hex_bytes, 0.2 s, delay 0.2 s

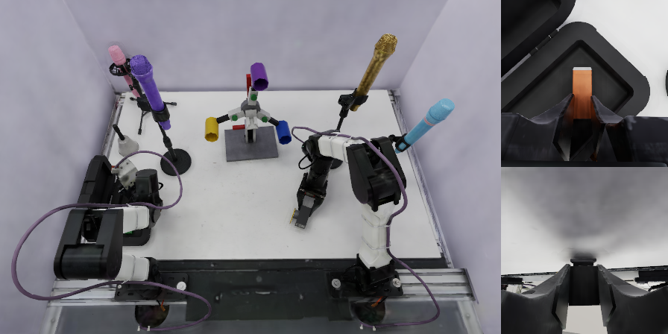R 167 928 390, -17 90 -40, 93 1 -37, 32. L -386 909 446, -61 51 60, 70 -1 72, 21. Camera 948, -1 86 51, 100 1 0

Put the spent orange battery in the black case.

800800800800800800FE77F580280A800800800FFF
